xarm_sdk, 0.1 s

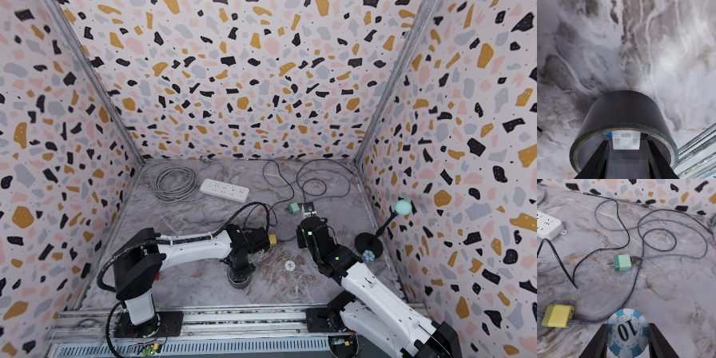R 265 -217 171, 82 3 -57, 12 -99 13, 38. L 150 17 49, -1 0 -100, -82 -57 1, 36. Camera -135 -52 887, 65 -4 -76, -3 -100 3
right.set_servo_cartesian([265.5, -216.7, 170.8, 167.7, -54.2, 16.9])
right.set_gripper_position(336)
left.set_servo_cartesian([149.7, 16.6, 48.9, 179.4, 0.2, -55.0])
left.set_gripper_position(315)

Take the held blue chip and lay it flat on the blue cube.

right.set_servo_cartesian([265.4, -216.9, 170.7, 167.7, -54.3, 16.9])
right.set_gripper_position(297)
left.set_servo_cartesian([156.5, 18.4, 90.6, 176.7, 0.2, -50.5])
left.set_gripper_position(308)
